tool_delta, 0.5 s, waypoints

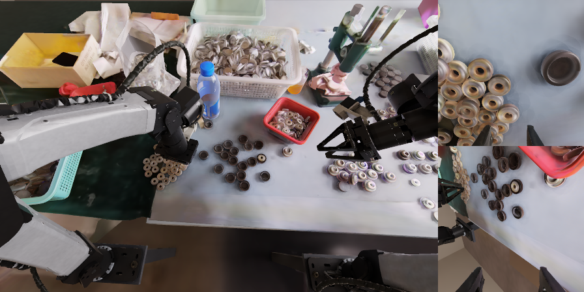R 253 400 198, -71 71 2, 71 71 -3, 52. L -118 507 226, 1 100 1, 95 -1 -30, 32. Camera 550, -2 88 47, 100 2 0

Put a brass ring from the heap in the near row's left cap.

R499499500500500500499 L495498523501497501499
